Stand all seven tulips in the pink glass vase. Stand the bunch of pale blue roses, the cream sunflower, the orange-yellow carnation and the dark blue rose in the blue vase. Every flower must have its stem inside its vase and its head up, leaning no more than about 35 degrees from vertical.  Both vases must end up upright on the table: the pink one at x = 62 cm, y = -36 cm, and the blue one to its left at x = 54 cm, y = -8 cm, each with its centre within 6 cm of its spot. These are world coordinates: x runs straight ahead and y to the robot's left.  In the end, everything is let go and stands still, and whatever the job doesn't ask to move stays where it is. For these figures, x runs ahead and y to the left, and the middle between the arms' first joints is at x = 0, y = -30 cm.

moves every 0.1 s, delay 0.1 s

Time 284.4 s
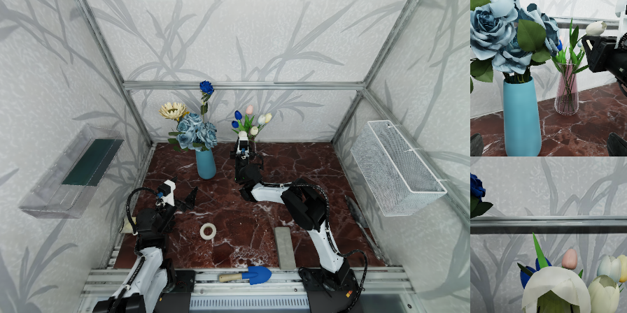C550 R511642402502462593600503499018 L457659352543489589590501456095

R505517525502514497500
R506519526501513497500
R507522526500513497500
R508525525499512497500
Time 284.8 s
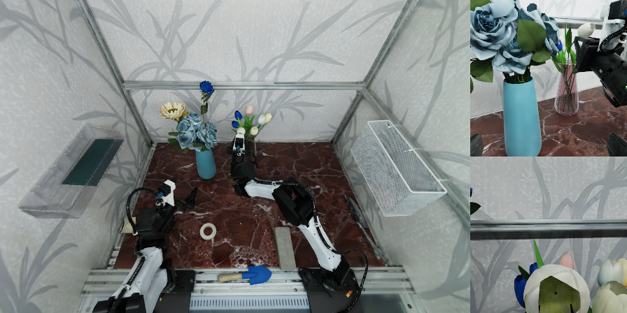C550 R510643408511458590599504489018 L457659352543489589590501456095

R509526525499512497500
R509528523499511497500
R509528521498510497500
R508527518497508497500
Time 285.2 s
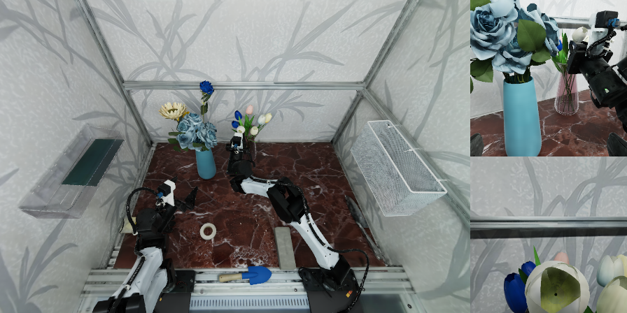C550 R511646413518456588598504482018 L457659352543489589590501456095

R508525515497507497500
R508524514497506497500
R508525514497506497500
R508526514497506497500
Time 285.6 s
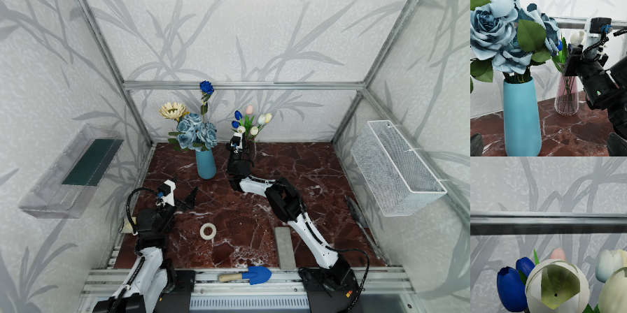C550 R511648416522456587597504478018 L457659352543489589590501456095

R507526514497506497500
R507525514497505497500
R507523512497504497500
R507521510497504497500
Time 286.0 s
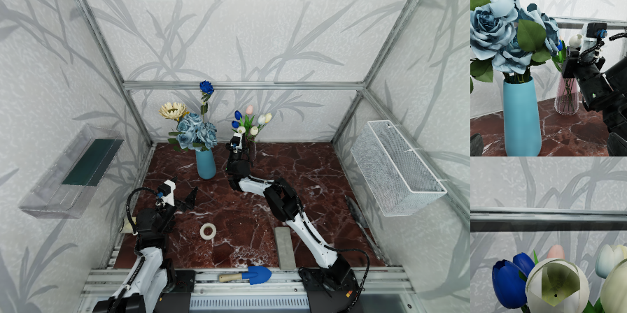C550 R512650417523456587597504476018 L457659352543489589590501456095

R506520509497504497500
R506520509497504497500
R505520509497503497500
R505521509497503497500
